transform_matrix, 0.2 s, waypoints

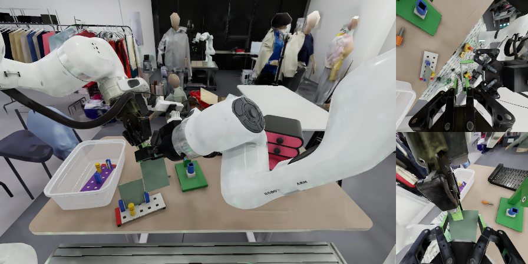R 309 133 254, 45 64 -62, 63 -72 -29, 80. L 314 148 272, -45 -44 -77, -45 -64 63, 25. Camera -118 11 589, 86 -3 -50, -2 -100 2
right matrix: 0.633 0.626 0.454 0.309 0.255 -0.723 0.642 0.133 0.731 -0.291 -0.618 0.254; gripper: 0.080
left matrix: 0.771 -0.447 -0.454 0.314 -0.630 -0.640 -0.440 0.148 -0.094 0.626 -0.774 0.272; gripper: 0.025

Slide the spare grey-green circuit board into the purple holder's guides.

right matrix: 0.633 0.627 0.454 0.309 0.254 -0.723 0.642 0.133 0.731 -0.291 -0.617 0.254; gripper: 0.039
left matrix: 0.771 -0.447 -0.454 0.311 -0.630 -0.639 -0.441 0.145 -0.093 0.626 -0.774 0.268; gripper: 0.026
